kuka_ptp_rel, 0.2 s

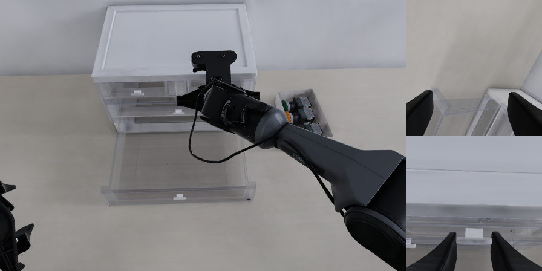R joints 36 120 -100 -42 46 64, 465 -7 180, 71 -1 -71, 1 -100 2, 29. L joints 20 46 -29 -14 42 -81, 208 348 190, 60 9 -79, 72 36 59, 66. Camera 12 32 697, 56 -1 -83, -2 -100 0

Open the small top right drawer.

R: PTP_REL {A1 3.17, A2 -4.45, A3 8.73, A4 -6.55, A5 -1.21, A6 9.33}
R: GRIP(22.4)
L: GRIP(66.9)
